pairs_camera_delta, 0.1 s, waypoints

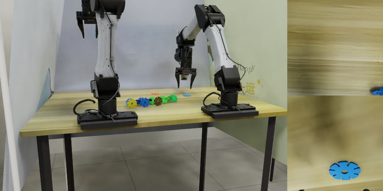R 210 -48 1259, -7 100 -5, 99 6 -11, 58. L -226 -256 1041, -11 79 60, 97 -5 24, 50. Camera 262, 0 -98 -21

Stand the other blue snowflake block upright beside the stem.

R: position x=+3 y=+4 z=-5 rotation rx=-2.4 ry=+0.6 rz=-0.4 | L: position x=+4 y=-6 z=-5 rotation rx=+1.1 ry=+2.1 rz=-0.1 grip=+1
